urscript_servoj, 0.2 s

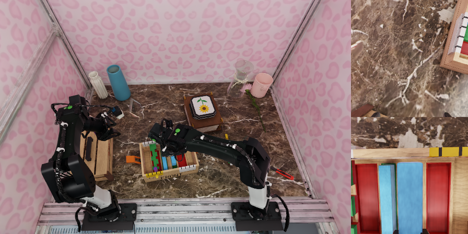R joints 62 111 94 -60 14 50, 233 48 128, 31 9 -95, 17 -98 -4, 17. L joints 17 88 76 -70 35 78, 309 295 185, 28 -51 -81, -89 -45 -3, 54. Camera -136 20 940, 55 1 -83, -1 -100 -2
servoj([1.0741, 1.9382, 1.6471, -1.0463, 0.2496, 0.8771]) # right
rq_move(207) # right
servoj([0.2905, 1.5407, 1.3273, -1.2134, 0.6067, 1.3630]) # left
rq_move(104) # left

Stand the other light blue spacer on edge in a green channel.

servoj([1.0836, 1.9609, 1.5392, -0.9397, 0.2609, 0.8864]) # right
rq_move(255) # right
servoj([0.3198, 1.5625, 1.3362, -1.3208, 0.6577, 1.5280]) # left
rq_move(102) # left
